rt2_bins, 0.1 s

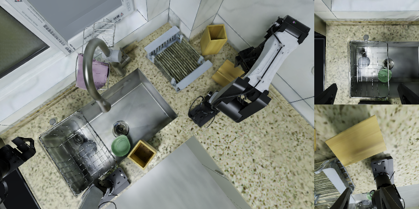R 42 -464 200, 1 5 -100, -97 24 0, 47. L 270 357 317, 45 1 -89, 0 -100 -1, 95. Camera 39 -16 822, 16 -12 -98, -61 -79 0

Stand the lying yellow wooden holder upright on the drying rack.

0 123 127 124 135 126 116 151 128 128 128 128 128 128 0
